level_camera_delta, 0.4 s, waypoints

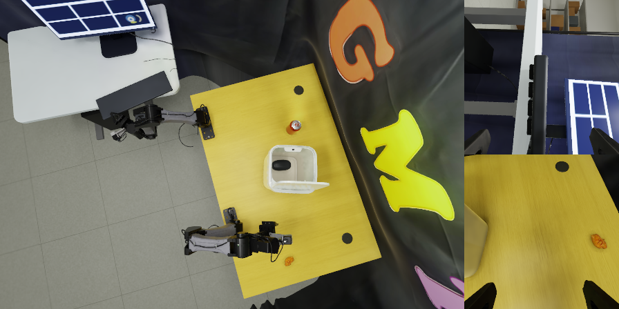R 198 1079 -215, 68 73 2, 5 -2 -100, 83. L -682 1314 404, -81 2 58, -3 -100 -1, 92. Camera 1330, 0 99 14, 100 0 0

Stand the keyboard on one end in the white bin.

R501494504502498497501 L488499528500525501500
